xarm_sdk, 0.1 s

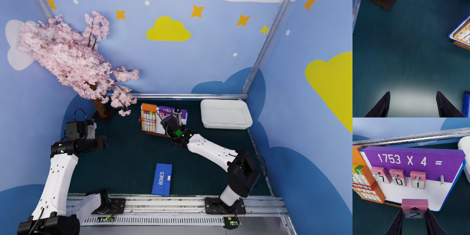R 371 -46 212, 83 7 -55, 0 -99 -13, 28. L 252 328 206, 56 -5 -83, 13 -98 15, 63. Camera -135 -51 894, 63 -1 -78, 0 -100 1
right.set_servo_cartesian([371.1, -45.6, 212.2, -166.3, -55.3, -11.4])
right.set_gripper_position(247)
left.set_servo_cartesian([252.4, 327.8, 206.0, 170.0, -32.8, 13.2])
left.set_gripper_position(555)

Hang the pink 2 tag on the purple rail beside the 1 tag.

right.set_servo_cartesian([383.8, -79.0, 196.9, -179.9, -53.8, -11.1])
right.set_gripper_position(0)
left.set_servo_cartesian([263.0, 361.2, 212.1, 179.7, -41.2, 11.3])
left.set_gripper_position(565)
